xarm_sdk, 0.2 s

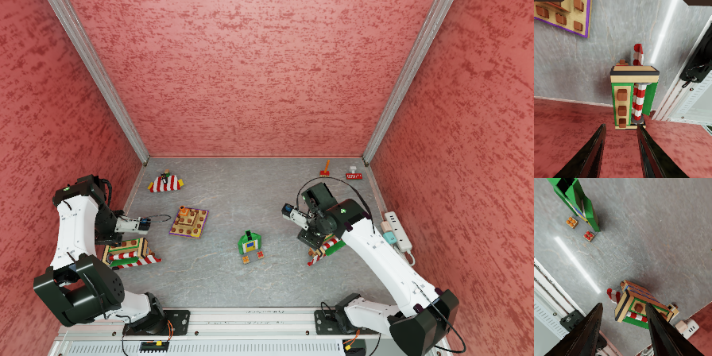R 222 -176 194, 29 18 -94, 84 -51 16, 56. L 212 431 173, -1 9 -100, -99 -16 0, 41. Camera -122 -36 893, 63 -1 -77, -1 -100 1
right.set_servo_cartesian([222.1, -176.4, 193.7, 170.3, -17.3, 61.7])
right.set_gripper_position(513)
left.set_servo_cartesian([212.1, 431.3, 172.5, -180.0, 5.1, -80.5])
left.set_gripper_position(378)

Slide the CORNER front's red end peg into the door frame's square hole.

right.set_servo_cartesian([222.1, -176.3, 193.5, 170.3, -17.3, 61.8])
right.set_gripper_position(515)
left.set_servo_cartesian([211.8, 429.8, 171.7, -180.0, 4.8, -80.8])
left.set_gripper_position(366)
